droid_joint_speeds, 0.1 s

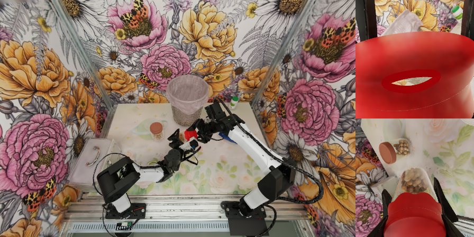R joints 29 93 90 -54 -28 69, 313 -44 243, 20 64 -74, -46 -61 -65, 65. L joints -55 98 39 56 -39 46, 332 5 195, 96 -29 -3, -21 -65 -73, 95. Camera -109 30 909, 62 1 -78, -1 -100 -1

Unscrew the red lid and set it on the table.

[-0.01, 0.04, 0.06, -0.05, -0.03, 1.00, 0.47, 0.00, -0.03, 0.01, -0.08, 0.00, -0.05, 0.00]
